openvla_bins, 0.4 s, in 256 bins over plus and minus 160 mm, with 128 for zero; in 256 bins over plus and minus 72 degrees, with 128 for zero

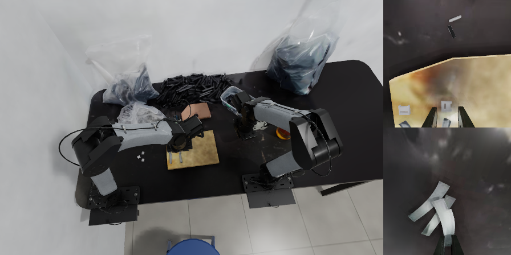R 220 35 920, 0 43 90, 29 86 -41, 9. L -50 80 893, 0 23 97, 99 -12 3, 25. Camera 854, -2 -48 -88

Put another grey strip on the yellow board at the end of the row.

118 123 112 129 124 122 0 111 127 113 126 142 152 83
